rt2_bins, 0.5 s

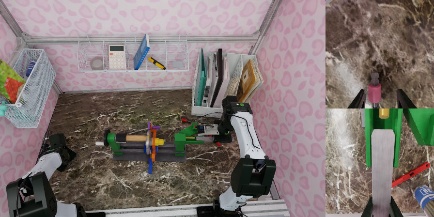R 292 -309 162, 1 19 -98, 100 -7 -1, 20. L 274 432 30, 24 33 -91, 84 -54 3, 42. Camera -88 -45 979, 57 -3 -82, -5 -100 0

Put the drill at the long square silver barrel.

0 128 129 128 128 128 128 255 128 128 128 129 127 128 139
